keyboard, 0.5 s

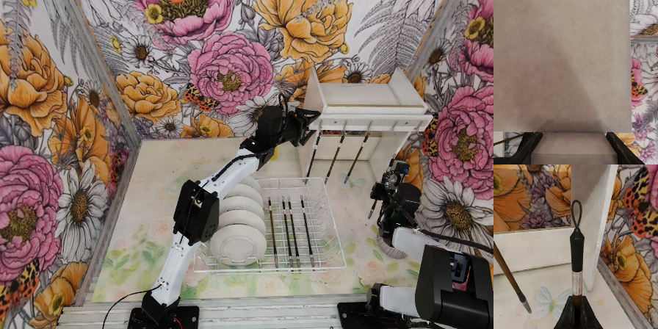R 467 685 525, 26 18 95, 96 -3 -26, 7. L 215 536 634, 89 1 46, 1 -100 1, 59. Camera 868, -1 76 65, 100 1 0

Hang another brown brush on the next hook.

R> d10 f2 w15 i8 l1 x7 L> x12
